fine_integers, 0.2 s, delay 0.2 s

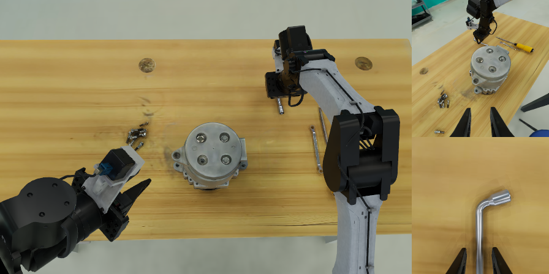R 544 -258 20, 34 2 -94, 7 -100 0, 31. L 218 65 283, 62 -59 -52, -73 -67 -10, 24. Camera 59 -40 795, 41 -1 -91, -3 -100 0
54436,-25765,1967,-30801,-1092,-5389,3116,21771,6491,28250,22598,-10679,13281,2423

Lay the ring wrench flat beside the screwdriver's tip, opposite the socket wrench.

53925,-25859,1714,-30859,-1095,-5067,3244,21769,6495,28241,22603,-10682,13276,2379
